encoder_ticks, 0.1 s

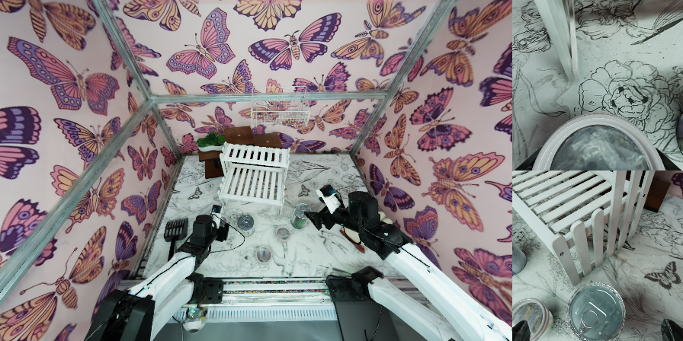R joints 21 48 37 -24 -16 -11, 253 -159 207, 64 54 -55, 64 -77 0, 92. L joints -13 59 9 8 2 3, 259 235 49, 72 -22 -66, -29 -96 0, 69. Camera -51 69 803, 64 0 -77, -1 -100 -1
2282,2595,2467,1775,1865,1923,92,1903,2719,2148,2141,2074,2084,69

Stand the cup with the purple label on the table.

2282,2595,2467,1775,1865,1923,92,1909,2716,2131,2167,2082,2093,55
